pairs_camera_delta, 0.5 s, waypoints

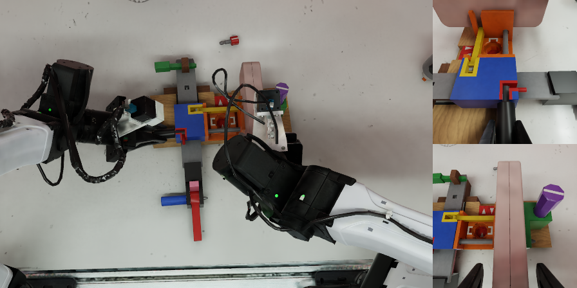R 70 -10 779, -8 -46 88, 100 -7 6, 53. L -102 -17 844, 84 9 53, 8 95 -30, 17. Camera 854, 4 -31 -95

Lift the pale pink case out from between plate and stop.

R: position x=-2 y=+0 z=+8 rotation rx=-0.7 ry=+0.2 rz=-0.1 grip=-1 | L: position x=+0 y=+0 z=+0 rotation rx=-0.1 ry=+0.0 rz=-0.1 grip=-17
